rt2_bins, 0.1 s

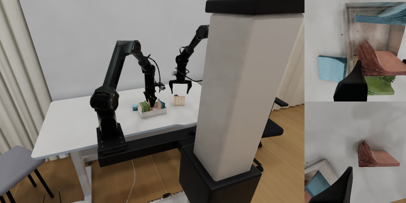R 362 -200 108, 1 0 -100, -36 -93 0, 98. L 323 25 84, -1 0 -100, -100 -4 1, 68. Camera -637 305 638, 84 -26 -48, -30 -95 -2

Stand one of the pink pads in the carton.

0 128 128 128 128 128 128 0 128 129 126 128 128 128 185
